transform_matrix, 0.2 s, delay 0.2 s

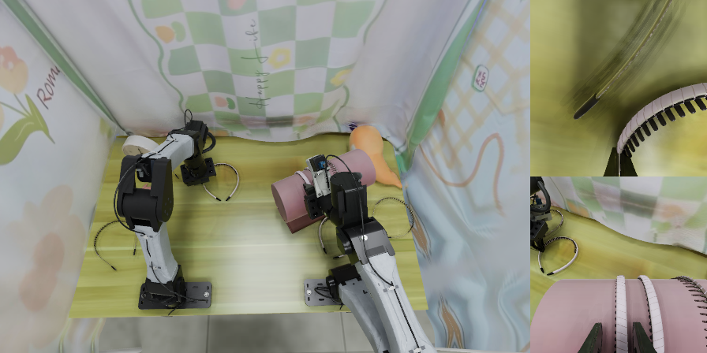R 235 -147 222, 75 33 -58, 40 -92 0, 26. L 354 178 13, -2 0 -100, 27 -96 0, 3. Camera -111 -38 954, 46 1 -89, -2 -100 -2
right matrix: 0.531 0.396 0.749 0.235 0.225 -0.918 0.326 -0.147 0.817 -0.004 -0.576 0.222; gripper: 0.026
left matrix: 0.962 0.271 -0.025 0.354 0.271 -0.963 -0.004 0.178 -0.025 -0.003 -1.000 0.013; gripper: 0.003

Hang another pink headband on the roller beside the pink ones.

right matrix: 0.592 0.369 0.716 0.215 0.112 -0.918 0.381 -0.128 0.798 -0.145 -0.585 0.280; gripper: 0.048
left matrix: 0.963 0.267 -0.024 0.355 0.267 -0.964 0.001 0.178 -0.023 -0.008 -1.000 0.020; gripper: 0.000
